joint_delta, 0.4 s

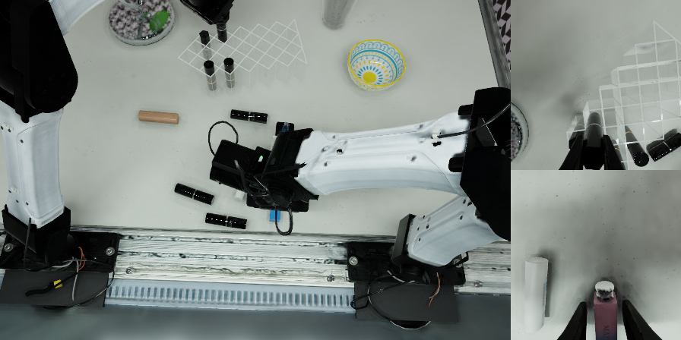R joints 72 89 45 -42 14 75, 118 -76 18, 26 -1 -97, -6 -100 -1, 36. L joints -30 122 112 -57 3 8, 434 42 127, 30 -24 -92, -64 -77 0, 19. Camera -118 -41 699, 38 1 -92, 4 -100 1

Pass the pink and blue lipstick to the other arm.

R501506501499499500501 L500506497510501501487
